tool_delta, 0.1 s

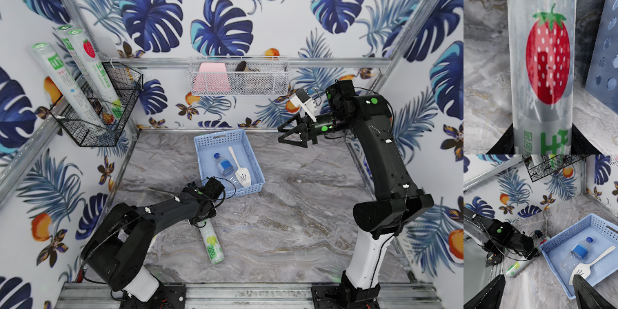R 155 439 438, -92 38 4, 19 35 92, 73. L -120 786 335, -14 95 28, 91 1 41, 48. Camera 808, 0 78 63, 100 0 0

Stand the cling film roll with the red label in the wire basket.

R500500500500500500501 L500498495500500500457
